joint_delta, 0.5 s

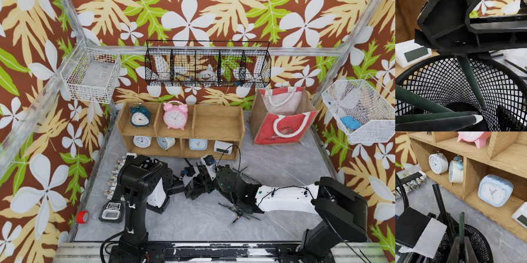R joints 60 95 46 25 21 8, 283 64 135, 73 55 -39, 61 -79 2, 5. L joints -20 117 20 81 48 12, 282 66 46, 34 -92 -19, -94 -35 1, 83. Camera -124 97 872, 64 -1 -77, 0 -100 1

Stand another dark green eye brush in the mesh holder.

R500533467594497492495 L500500500500500500494
